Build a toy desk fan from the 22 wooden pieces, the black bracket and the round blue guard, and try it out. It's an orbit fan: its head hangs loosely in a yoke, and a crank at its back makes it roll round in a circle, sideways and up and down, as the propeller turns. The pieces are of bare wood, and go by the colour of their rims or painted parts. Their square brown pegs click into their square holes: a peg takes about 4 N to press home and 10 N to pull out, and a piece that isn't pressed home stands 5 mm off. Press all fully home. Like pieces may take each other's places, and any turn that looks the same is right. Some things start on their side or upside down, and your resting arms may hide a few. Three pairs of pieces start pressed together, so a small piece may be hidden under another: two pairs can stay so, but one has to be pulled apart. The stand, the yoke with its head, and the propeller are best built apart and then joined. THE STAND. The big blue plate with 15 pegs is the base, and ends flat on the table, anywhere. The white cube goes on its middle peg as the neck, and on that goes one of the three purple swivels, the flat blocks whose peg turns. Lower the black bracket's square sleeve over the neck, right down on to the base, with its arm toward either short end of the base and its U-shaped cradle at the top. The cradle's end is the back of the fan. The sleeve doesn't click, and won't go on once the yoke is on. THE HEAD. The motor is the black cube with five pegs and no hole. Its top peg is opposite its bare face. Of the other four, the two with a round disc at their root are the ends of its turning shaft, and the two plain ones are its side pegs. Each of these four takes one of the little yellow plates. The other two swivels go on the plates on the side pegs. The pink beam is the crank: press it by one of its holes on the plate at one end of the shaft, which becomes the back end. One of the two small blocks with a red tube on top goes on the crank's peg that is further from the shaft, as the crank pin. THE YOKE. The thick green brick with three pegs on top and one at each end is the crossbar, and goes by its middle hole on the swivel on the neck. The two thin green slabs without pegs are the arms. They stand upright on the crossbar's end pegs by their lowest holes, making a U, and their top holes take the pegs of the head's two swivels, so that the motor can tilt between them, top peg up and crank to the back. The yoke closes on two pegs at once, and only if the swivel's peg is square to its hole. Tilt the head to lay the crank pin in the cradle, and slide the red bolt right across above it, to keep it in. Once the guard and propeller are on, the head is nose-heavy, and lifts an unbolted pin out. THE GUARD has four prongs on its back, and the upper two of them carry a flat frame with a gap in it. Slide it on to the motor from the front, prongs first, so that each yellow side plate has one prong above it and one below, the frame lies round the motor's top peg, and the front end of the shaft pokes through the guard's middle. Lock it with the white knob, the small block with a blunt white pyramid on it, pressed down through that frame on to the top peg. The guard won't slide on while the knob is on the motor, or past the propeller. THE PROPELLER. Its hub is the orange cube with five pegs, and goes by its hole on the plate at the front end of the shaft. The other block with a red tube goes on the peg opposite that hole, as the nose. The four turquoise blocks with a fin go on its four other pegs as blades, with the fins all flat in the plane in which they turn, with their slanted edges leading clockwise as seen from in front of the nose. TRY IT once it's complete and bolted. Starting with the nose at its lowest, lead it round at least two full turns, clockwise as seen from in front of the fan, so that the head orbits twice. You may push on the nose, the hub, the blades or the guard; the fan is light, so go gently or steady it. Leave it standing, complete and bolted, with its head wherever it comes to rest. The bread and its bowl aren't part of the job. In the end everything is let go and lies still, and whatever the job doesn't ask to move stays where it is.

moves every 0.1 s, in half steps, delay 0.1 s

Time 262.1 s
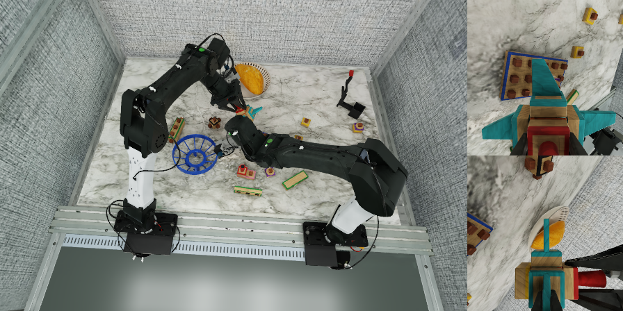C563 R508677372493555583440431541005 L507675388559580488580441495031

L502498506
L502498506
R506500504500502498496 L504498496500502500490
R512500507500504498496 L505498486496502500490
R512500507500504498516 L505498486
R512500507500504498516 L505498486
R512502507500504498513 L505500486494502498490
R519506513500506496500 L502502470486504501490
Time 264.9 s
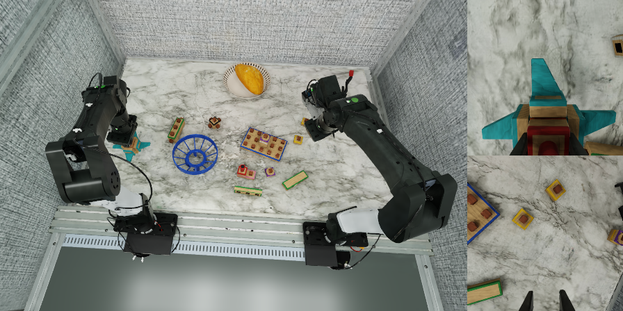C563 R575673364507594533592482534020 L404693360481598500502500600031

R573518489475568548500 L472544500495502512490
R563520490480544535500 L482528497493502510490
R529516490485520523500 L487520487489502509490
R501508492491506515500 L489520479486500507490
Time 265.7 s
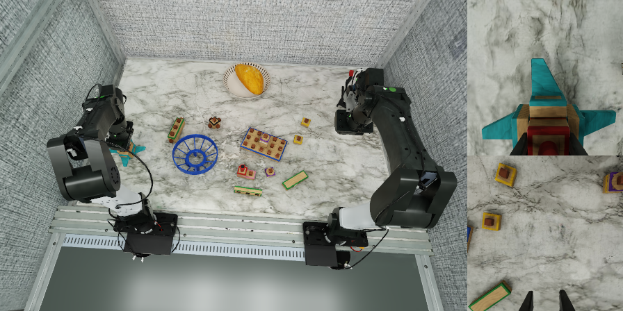C563 R589675363497597525600503500020 L401697362477597502503499600031

R490504497494496504500 L499504486492500503490
R494502496 L501500490
R498502496 L501500492
L502500496
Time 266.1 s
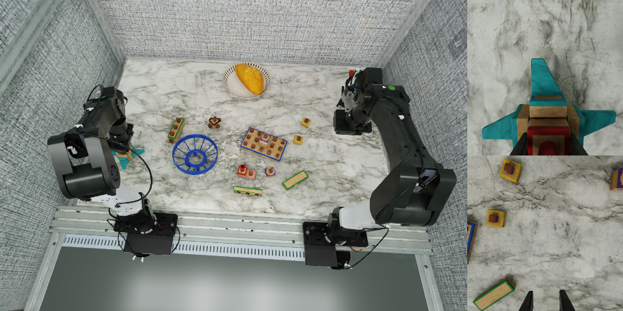C563 R588675363495597522600505501020 L401698360475597499503502600031

hold
hold
hold
hold
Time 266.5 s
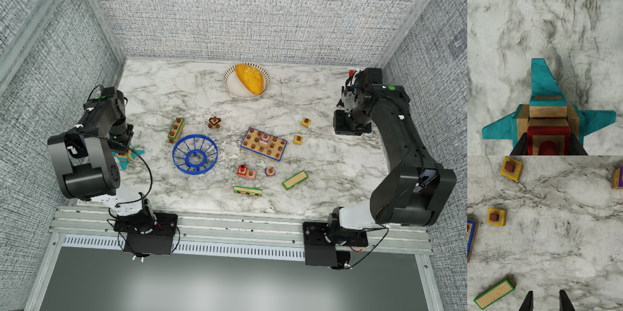C563 R588675363494597522600506501020 L401698360475597498503503600031

hold
L500508502
L500514502
L500518502
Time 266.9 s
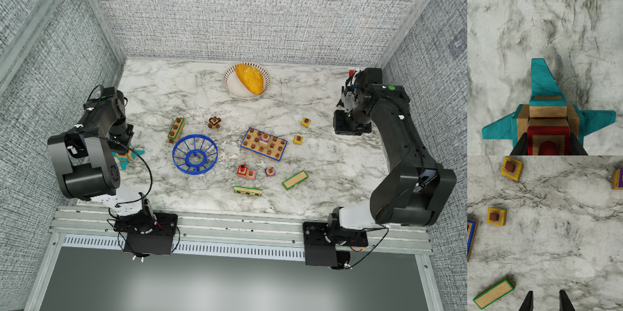C563 R588675363494597522600505502020 L401699359476597497503504600031

L500516504
L499510508
L499506510506500500490
L499504510506500500516
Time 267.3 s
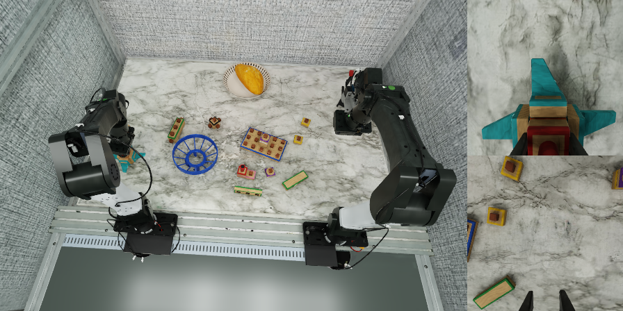C563 R588675363494597522600505502020 L401701359476597496503505600031

L499504510506500500516
L499502510504500500514
L501502508
L500502506
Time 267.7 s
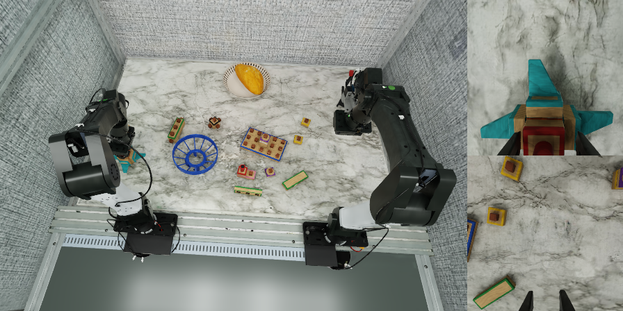C563 R588675363494597522600505502020 L401701359475597497503503600045

L500502504
R471504492496502502519
R443508486494502504519
R396520471487506509526
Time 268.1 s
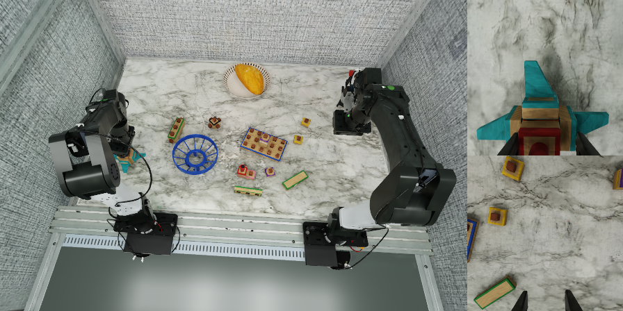C563 R586676363494597522600506503034 L401701360475597499503502600045

R367530454481514513517
R356544441475522512521
R358550437472528508513
R364560441472532504519
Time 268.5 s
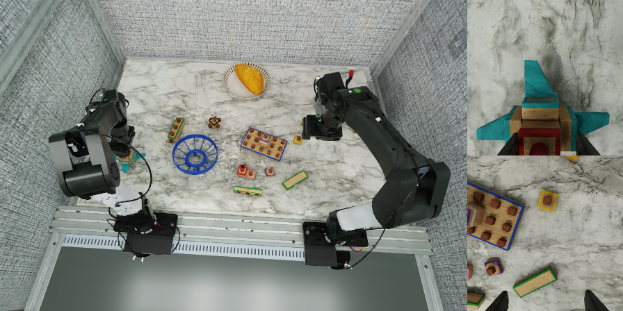C563 R559679357486598514599513505067 L401701360475597498503502600045

R366566444472534498513
R370570448476534494513
R369570456479534491507
R365564464487532491500
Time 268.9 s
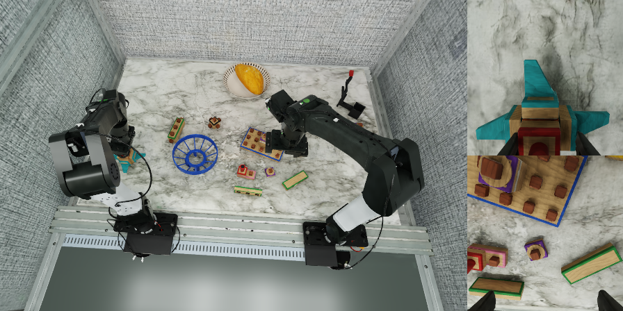C563 R539689348488599501599512497084 L401701360476597498503502600045

R364562471493532490500
R388554477497528492500
R415548483500524494500
R458528495502520496500
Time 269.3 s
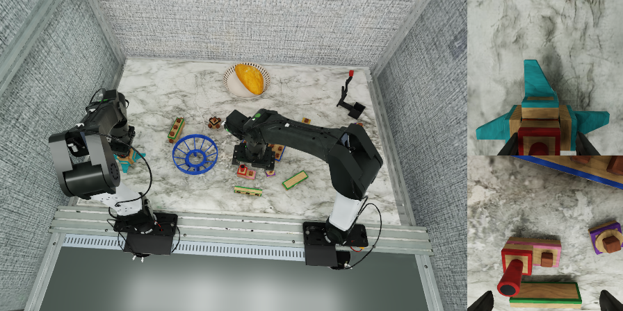C563 R514700341492600496599508489085 L401701360476597498503502600045

R486512503502516496500
R500504506502512496500
R504502504502508496500
R506504504502506494500
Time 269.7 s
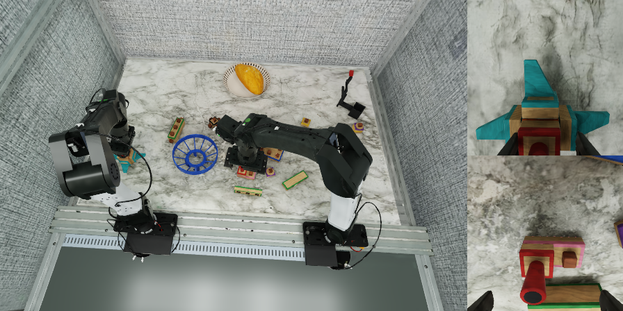C563 R511701341491600497598509485085 L401701360476597498503502600045

R506504504500504494500
R508504503500504494500
R508504501
R510504497
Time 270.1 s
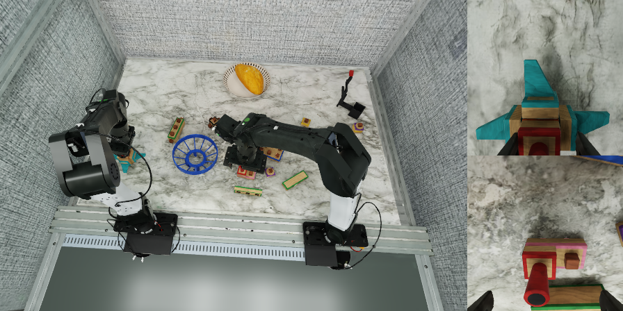C563 R511702342491600498598508483085 L401701360476597498503502600045

R508502497
R504502498
hold
hold
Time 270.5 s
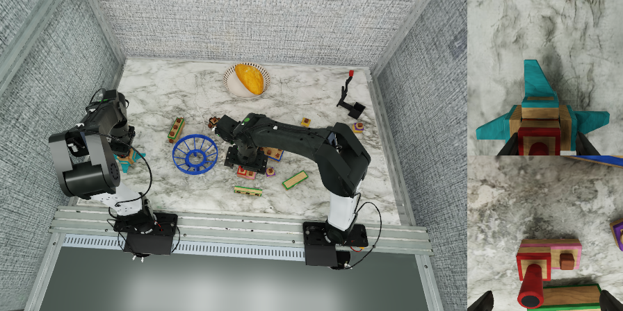C563 R512702342493600497598507482085 L401701360476597498503502600045

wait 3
R502510504
R505522508
R509542509
R511562511502500500500
R510564507
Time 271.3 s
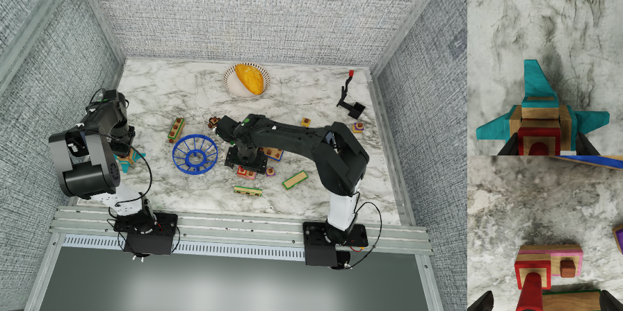C563 R513706342494600497598506481085 L401701360476597498503502600045

R505556510
R501536512504498504500
R499524512504498504500
R501516508
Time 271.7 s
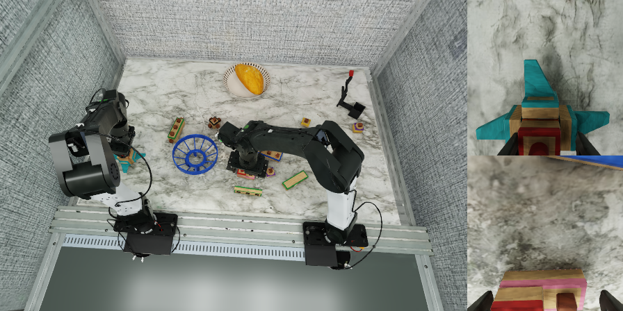C563 R514712343494600498598506480085 L401701360476597498503502600045

R502512504
R506510500
R506510500
R508510499500496500460
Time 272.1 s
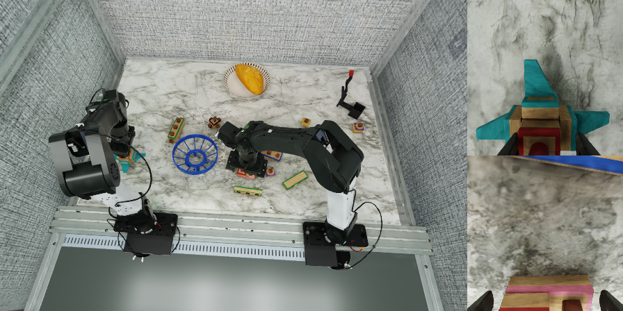C563 R513713344493600499598507480085 L401701360476597498503502600045

R508510499500496500460
R506508500500498500460
R506506498500498500460
R508506497500500498460
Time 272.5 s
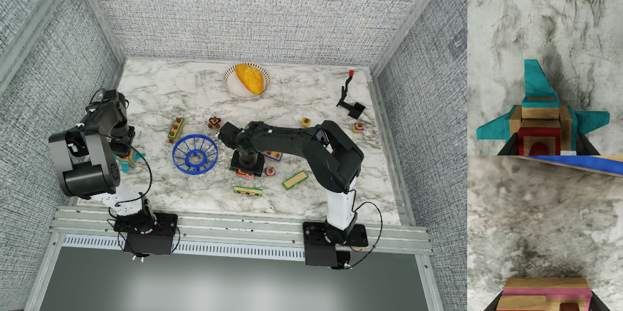C563 R513713344493600499598507482063 L401701360476597498503502600045

R508506497498500498460
R508506497
R508506497
R506492498
R506478498
R519428513
R532380526
R560352562502506502490
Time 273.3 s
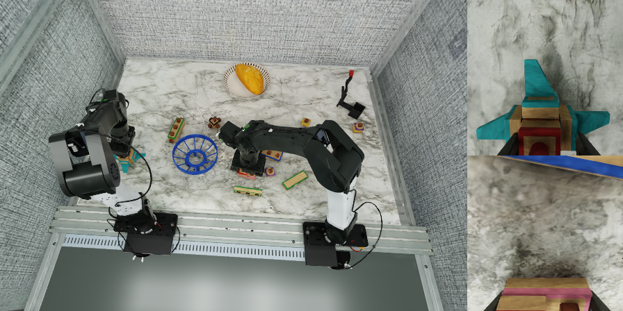C563 R515711344495600497598504481063 L401701360476597498503502600045

R584344585504508504490
R614372597500508502490
R628400598496506498490
R631430600496504498490
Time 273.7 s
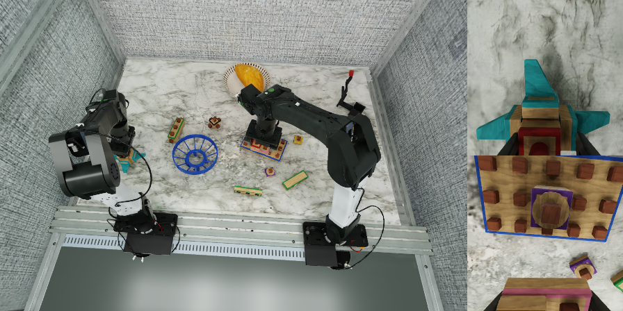C563 R531689364492600501595508471063 L401701360476597498503502600045

R625450602494502498490
R621482605492500497490
R619498607492498499490
R615520605494498500490
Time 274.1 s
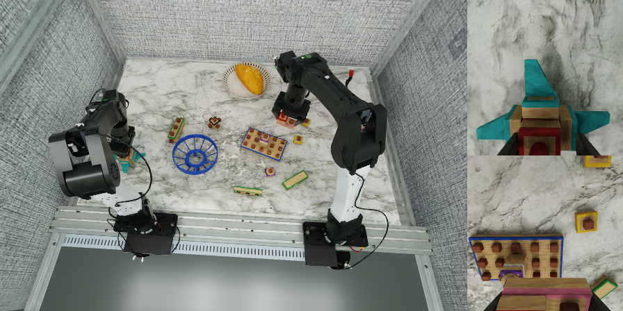C563 R554685385493600500593506463063 L401701360476597498503502600045

R613536605496498500490
R581568579
R549592553498492502490
R517580523500492502490
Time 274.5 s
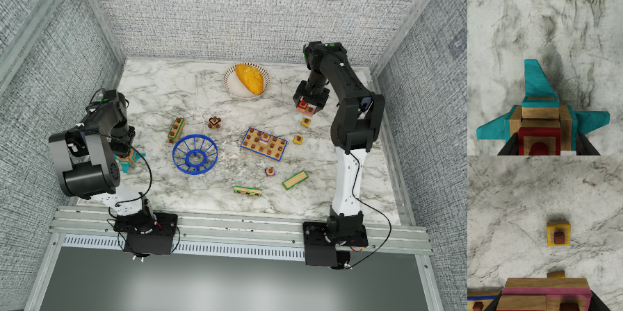C563 R573696399494600497591504460063 L401701360476597498503502600045

R493556516504492504490
R487526517508494503490
R487506519508496503490
R487498515506496504490
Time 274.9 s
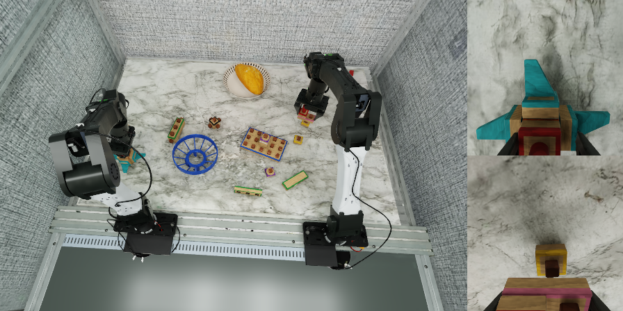C563 R573704400494600496592504462063 L401701360476597498503502600045

R489496509504498504490
R488496507
R488496507
R488496505
R488496505
R490496505
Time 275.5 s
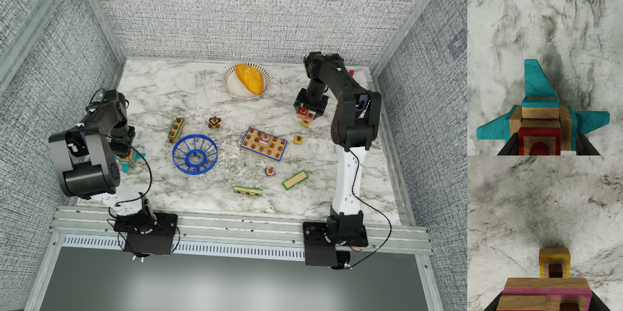C563 R572704400494600497593505463063 L401701360476597498503502600045

R494496504
R496498504
hold
hold
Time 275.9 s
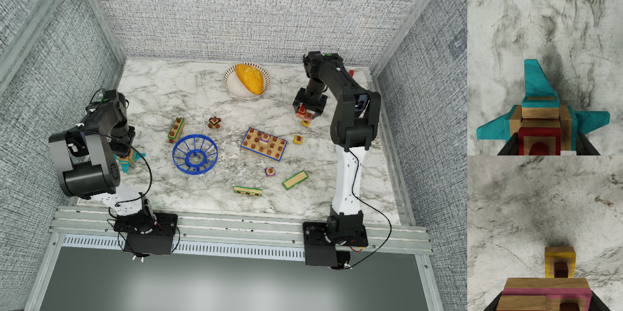C563 R572703401493600498593506463063 L401701360476597498503502600045

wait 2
R498506502502498500490
R496510502504494500490
R494512502504494498490
R496516496
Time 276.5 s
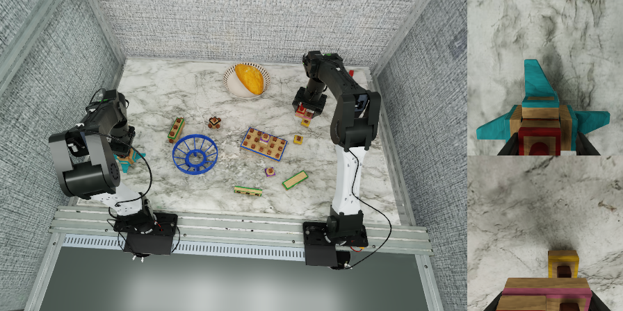C563 R571704402492600500593507464063 L401701360476597498503502600045

R498514494
R504514494
R505512492
R505510492
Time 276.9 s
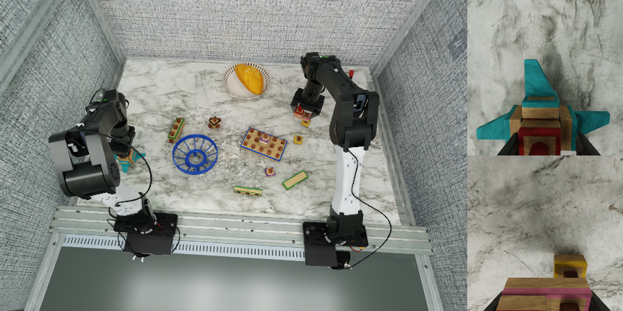C563 R570705403492600501594508465063 L401701360476597498503502600045

R505508490
R505506490
R505506490
R505506490
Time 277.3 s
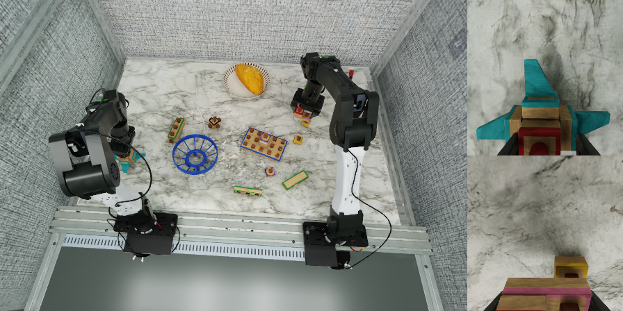C563 R570706402492600501594507465063 L401701360476597498503502600045

R505504492
R506500496
R504496498
R504496498
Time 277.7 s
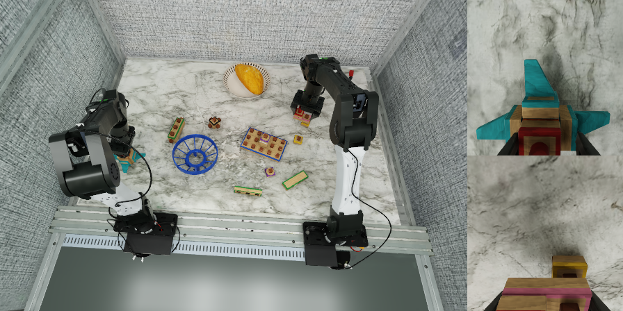C563 R570707402493600499594507466063 L401701360476597498503502600045

R504498498
R502496498
R502496498
R502496498
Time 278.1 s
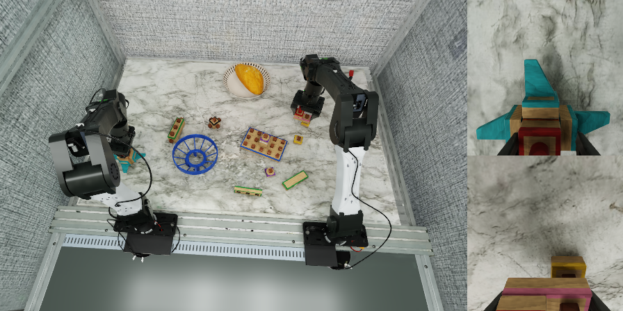C563 R570707402493600500594506466063 L401701360476597498503502600045

hold
hold
R508490499
R514484501
R512486501
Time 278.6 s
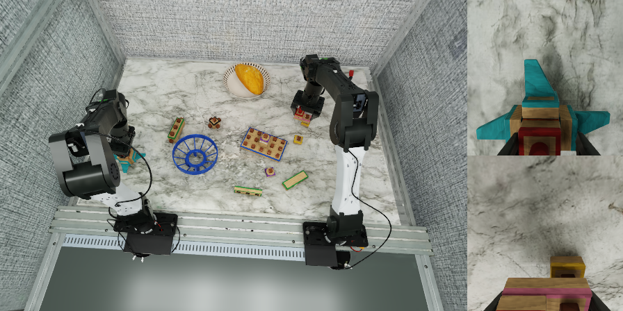C563 R571707401494600500594506466063 L401701360476597498503502600045

R508486501
R506488502
R504492504
R504494504
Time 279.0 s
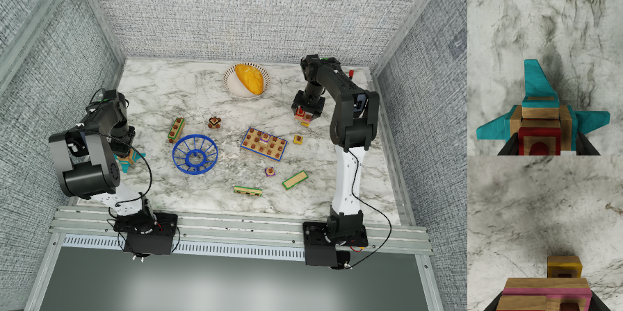C563 R571707401494600499594505467063 L401701360476597498503502600045

R504496504
R504494504
R504494504
R502490506
R502490506
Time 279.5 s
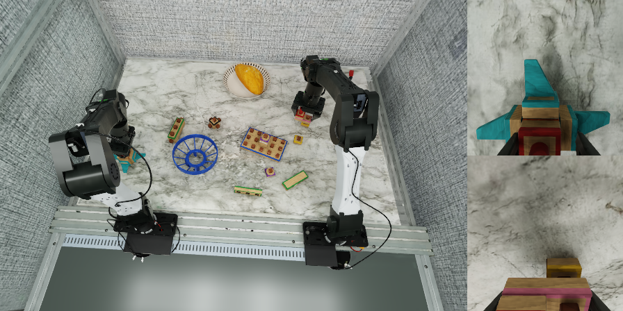C563 R572707401494600499594505467063 L401701360476597498503502600045

R502492506
R502492506
R500492506
R498492504
R496492504
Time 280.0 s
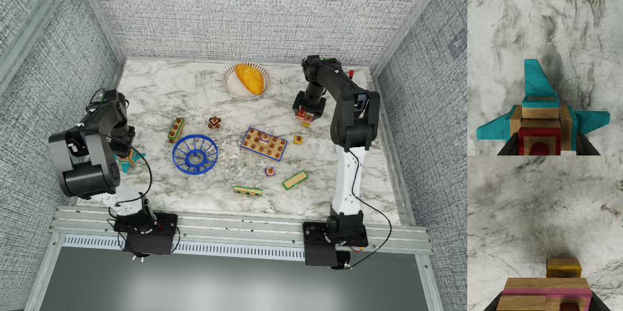C563 R572707401494600499594505466063 L401701360476597498503502600045

R496492504
R496492504
R496494504
R496496504
R496496502
R498498502
